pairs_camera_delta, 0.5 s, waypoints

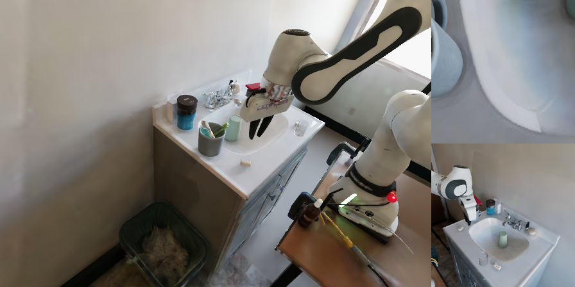R 137 -31 803, -21 75 63, 78 -26 57, 33. Camera 579, 15 -73 -66

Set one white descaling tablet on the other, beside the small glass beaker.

position x=-13 y=+31 z=-64 rotation rx=+4.4 ry=-21.6 rz=-32.8 grip=-1
